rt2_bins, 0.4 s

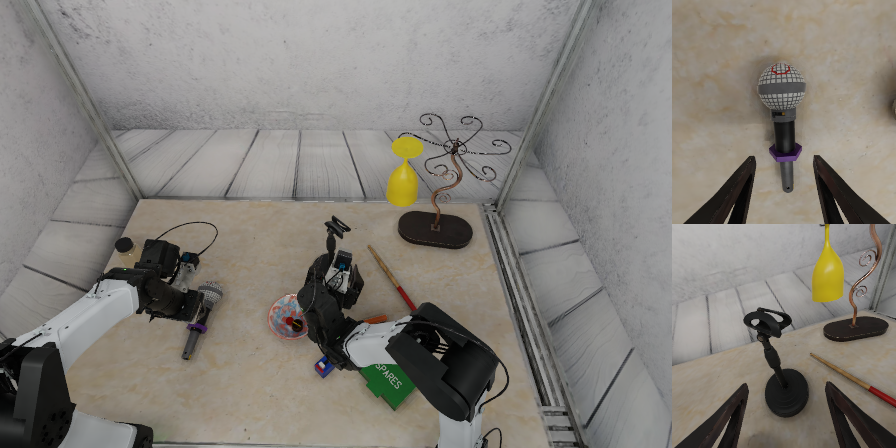R 384 -71 164, 98 -14 -14, -17 -96 -21, 79. L 307 274 90, 32 -7 -94, -18 -98 1, 57. Camera -131 -80 895, 66 2 -75, 2 -100 -1

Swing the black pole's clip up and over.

0 134 141 132 126 120 114 43 127 128 128 128 129 128 106
